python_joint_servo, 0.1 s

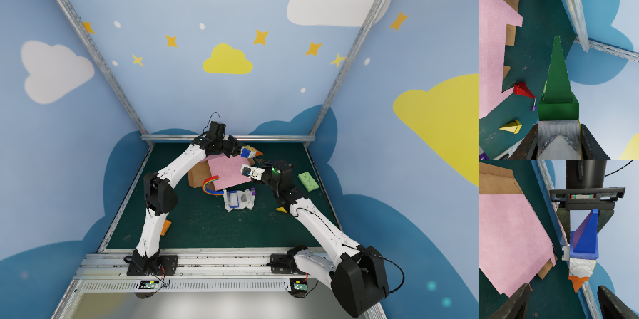R joints 22 69 47 3 -10 -61, 365 -135 245, 81 49 -33, 52 -32 79, 64. L joints -31 132 130 -35 31 -85, 487 -83 230, 32 -80 -51, 44 -35 82, 38. Camera -52 -56 800, 63 -2 -78, -1 -100 2
right.servo_j([0.376, 1.211, 0.824, 0.044, -0.180, -1.057])
right.gripper.move(0.064)
left.servo_j([-0.544, 2.302, 2.261, -0.608, 0.549, -1.477])
left.gripper.move(0.038)

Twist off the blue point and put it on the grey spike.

right.servo_j([0.395, 1.246, 0.852, 0.125, -0.120, -1.061])
right.gripper.move(0.065)
left.gripper.move(0.000)
